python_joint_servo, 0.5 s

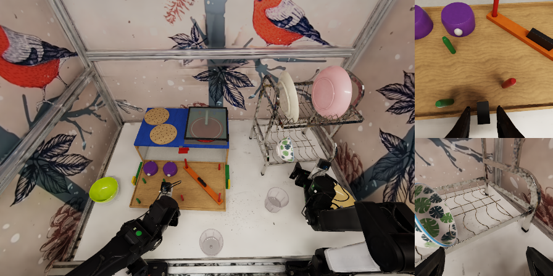R joints -2 86 11 62 18 8, 350 -365 111, 91 -33 -24, -36 -93 -7, 90. L joints -39 46 17 -20 -22 -23, 218 209 75, 69 -8 -71, -12 -99 -1, 29. Camera -48 61 797, 64 0 -77, -1 -100 -1
right.servo_j([-0.030, 1.508, 0.191, 1.078, 0.308, 0.143])
right.gripper.move(0.090)
left.servo_j([-0.683, 0.803, 0.291, -0.353, -0.376, -0.405])
left.gripper.move(0.029)

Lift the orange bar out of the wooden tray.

right.servo_j([-0.017, 1.278, 0.188, 0.828, 0.216, 0.134])
right.gripper.move(0.032)
left.servo_j([-0.707, 0.738, 0.440, -0.577, -0.400, -0.427])
left.gripper.move(0.044)
